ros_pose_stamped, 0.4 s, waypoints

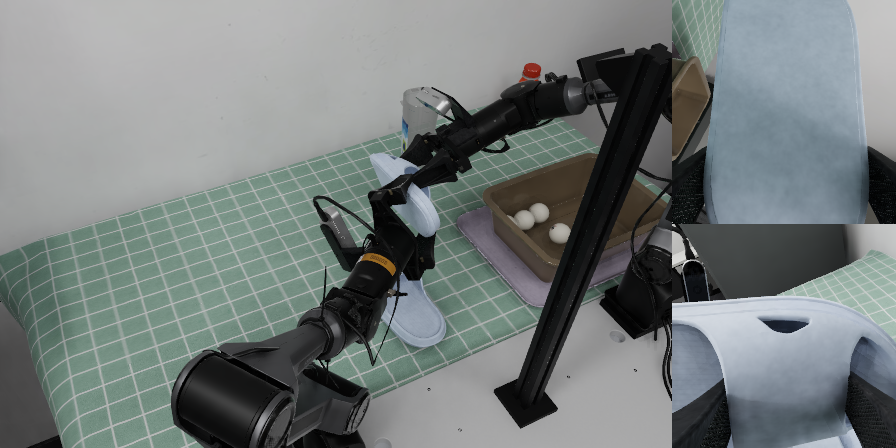R 260 29 237, 3 94 -34, 94 -15 -31, 65. L 164 76 259, 61 -79 0, 36 28 89, 90. Camera -393 477 872, 65 -32 -69, -44 -90 0
right_pose: {position: {x: 0.2602, y: 0.0295, z: 0.2372}, orientation: {x: -0.677, y: -0.462, z: -0.339, w: 0.461}}
right_gripper: {position: 0.0654}
left_pose: {position: {x: 0.1641, y: 0.0757, z: 0.2594}, orientation: {x: 0.597, y: 0.378, z: 0.062, w: 0.705}}
left_gripper: {position: 0.0903}

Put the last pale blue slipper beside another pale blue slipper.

right_pose: {position: {x: 0.2603, y: 0.0295, z: 0.2375}, orientation: {x: -0.678, y: -0.462, z: -0.340, w: 0.459}}
right_gripper: {position: 0.0250}
left_pose: {position: {x: 0.1639, y: 0.0755, z: 0.2594}, orientation: {x: 0.597, y: 0.377, z: 0.062, w: 0.705}}
left_gripper: {position: 0.0545}
